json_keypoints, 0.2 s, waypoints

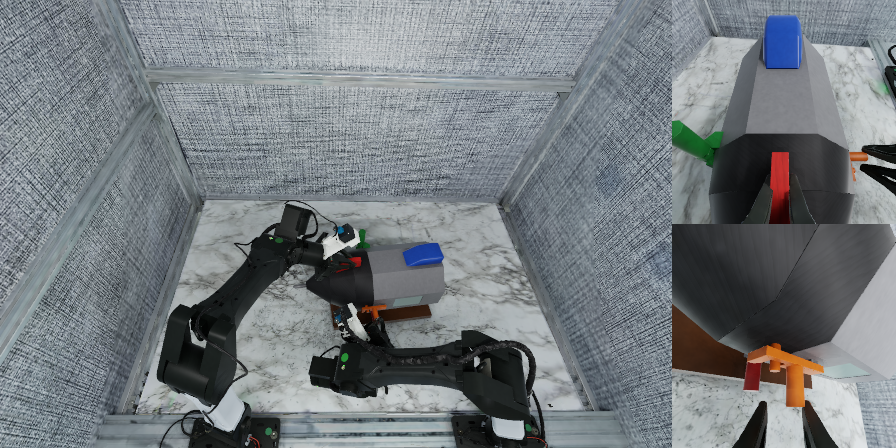R 221 -27 118, 85 -33 -42, 9 -69 72, 26. L 340 37 215, 11 -87 -49, -99 -13 0, 11. Camera -92 98 900, 63 -3 -78, -1 -100 3
{"right": {"points": [119.2, 12.4, 168.7, 218.8, -11.0, 101.9, 223.0, -42.3, 134.6]}, "left": {"points": [326.8, 141.3, 273.6, 324.5, 35.2, 215.4, 355.1, 39.1, 215.3]}}

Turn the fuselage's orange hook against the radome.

{"right": {"points": [111.8, 16.5, 177.9, 211.8, -7.0, 111.8, 215.5, -38.8, 144.7]}, "left": {"points": [326.6, 136.9, 274.5, 329.8, 31.0, 217.4, 349.7, 33.4, 217.5]}}
